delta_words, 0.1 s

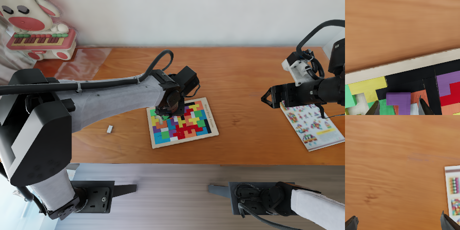R 344 407 252, -8 89 44, 99 1 17, 92. L -9 525 263, 3 96 27, 100 -3 -1, 41. Camera 558, 0 91 42, 100 0 0

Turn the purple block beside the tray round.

R right 0 tipaway 0 close 1 L left 1 down 9 near 1 tipnear 1 tipleft 1 close 1
